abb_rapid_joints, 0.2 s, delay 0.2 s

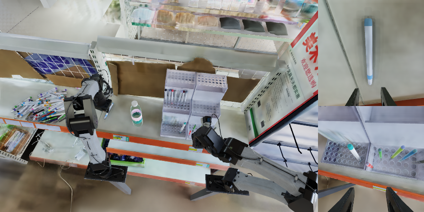R joints 58 54 42 -44 23 47, 185 -135 147, 61 23 -76, 14 -97 -19, 48. L joints 14 109 80 -62 0 26, 335 393 55, -1 -1 -100, -21 -98 1, 33. Camera -157 44 926, 54 3 -84, 9 -100 2
T_ROB_R: MoveAbsJ [58.4,54.2,42.0,-43.7,23.1,46.8], vmax, fine, tool0;
T_ROB_R: g_MoveTo 48.1;
T_ROB_L: MoveAbsJ [14.1,108.9,79.7,-61.6,0.1,26.1], vmax, fine, tool0;
T_ROB_L: g_MoveTo 32.7;

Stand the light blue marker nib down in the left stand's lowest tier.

T_ROB_R: g_MoveTo 48.7;
T_ROB_L: MoveAbsJ [14.3,109.2,79.7,-61.7,-0.3,26.1], vmax, fine, tool0;
T_ROB_L: g_MoveTo 33.3;
